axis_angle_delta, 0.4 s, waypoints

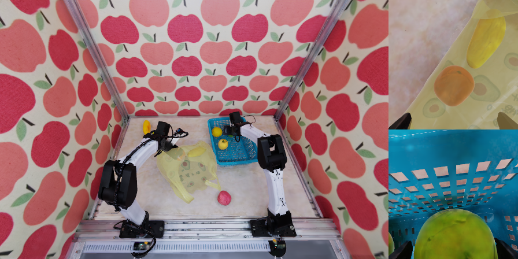R 571 -200 40, 56 -3 -83, -5 -100 1, 88. L 377 169 123, 36 -32 -88, -66 -75 1, 94. Camera -115 58 891, 64 0 -77, -1 -100 -1

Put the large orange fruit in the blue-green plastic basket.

right position: -1.5 -0.1 1.7; rotation: -0.17 0.99 0.00 2.2; gripper: 8.9
left position: 1.4 -0.7 -1.6; rotation: -0.29 -0.94 0.18 2.8; gripper: 9.4
